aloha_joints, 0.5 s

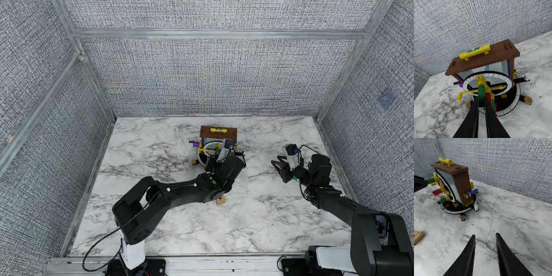R joints -3 78 29 23 -34 -15, 367 -229 139, 77 52 -36, 56 -83 0, 33. L joints -52 106 65 8 -51 -6, 388 13 160, 94 6 -34, -6 -94 -33, 12. Camera -119 60 885, 63 0 -78, -1 -100 0
[-0.913, 1.853, 1.126, 0.146, -0.896, -0.110, 0.12, -0.051, 1.360, 0.506, 0.408, -0.601, -0.262, 0.35]

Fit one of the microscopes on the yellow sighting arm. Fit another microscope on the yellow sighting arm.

[-0.916, 1.846, 1.115, 0.153, -0.893, -0.097, 0.00, -0.051, 1.360, 0.506, 0.408, -0.601, -0.262, 0.36]
